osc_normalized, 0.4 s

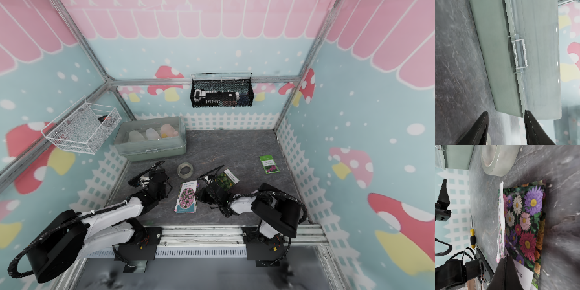R 186 41 56, 29 81 -50, -1 -52 -85, 0. L 307 259 126, 89 37 -29, 35 -11 93, 40. Camera -53 -77 797, 62 0 -78, -1 -100 0

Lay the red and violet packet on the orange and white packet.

[0.004, -0.001, -0.006, -0.004, -0.002, -0.009, 1.00, -0.002, -0.001, -0.003, 0.000, 0.000, 0.000, 0.14]
